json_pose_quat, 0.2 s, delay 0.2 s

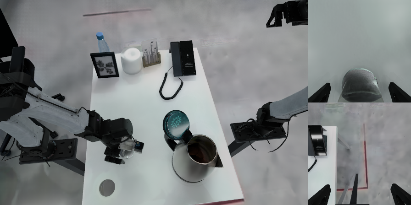R 278 -474 362, 49 0 -87, 0 -100 0, 95. L -21 130 18, -14 -33 -93, -94 35 1, 93. Camera -242 35 779, 50 -5 -86, -10 -99 0
{"right": {"position": [0.278, -0.474, 0.362], "rotation": [0.000, -0.968, -0.001, -0.253], "gripper": 0.095}, "left": {"position": [-0.021, 0.130, 0.018], "rotation": [0.152, 0.561, -0.808, 0.098], "gripper": 0.093}}

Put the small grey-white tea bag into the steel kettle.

{"left": {"position": [-0.020, 0.130, 0.018], "rotation": [0.148, 0.561, -0.808, 0.100], "gripper": 0.080}}
